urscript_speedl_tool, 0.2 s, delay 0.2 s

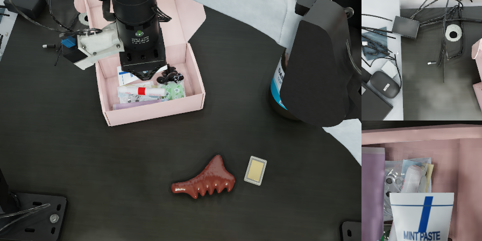R -63 490 355, -2 100 5, -17 -5 98, 29. L -298 258 400, 5 89 46, 100 -1 -9, 92. Camera 556, 0 89 46, 100 0 0

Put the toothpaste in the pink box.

speedl(in_tool([0.000, 0.003, 0.043, 0.06, -0.06, -0.01]), a=5) # right
rq_move(255) # right
speedl(in_tool([0.000, 0.000, 0.000, 0.00, 0.00, 0.00]), a=5) # left
rq_move(0) # left
